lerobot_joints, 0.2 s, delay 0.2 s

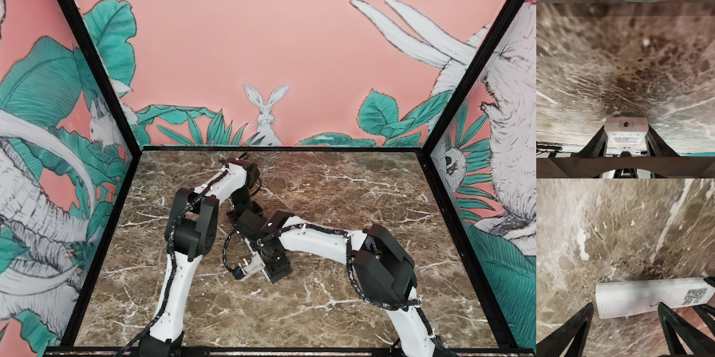R joints 57 125 97 -56 4 -65, 254 57 33, 10 5 -99, 85 52 12, 83. L joints -24 139 114 -80 15 -49, 364 120 17, -33 -17 -93, 51 -86 -3, 48. Camera -109 61 881, 63 0 -78, 1 -100 0
{"right_j1.pos": 56.9, "right_j2.pos": 124.7, "right_j3.pos": 96.9, "right_j4.pos": -56.0, "right_j5.pos": 3.8, "right_j6.pos": -65.4, "right_grip.pos": 92, "left_j1.pos": -24.4, "left_j2.pos": 139.0, "left_j3.pos": 114.2, "left_j4.pos": -80.2, "left_j5.pos": 15.4, "left_j6.pos": -49.3, "left_grip.pos": 53}

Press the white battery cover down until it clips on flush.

{"right_j1.pos": 57.0, "right_j2.pos": 125.0, "right_j3.pos": 95.9, "right_j4.pos": -55.0, "right_j5.pos": 3.8, "right_j6.pos": -65.0, "right_grip.pos": 91, "left_j1.pos": -24.4, "left_j2.pos": 139.6, "left_j3.pos": 113.8, "left_j4.pos": -78.4, "left_j5.pos": 15.5, "left_j6.pos": -50.2, "left_grip.pos": 33}
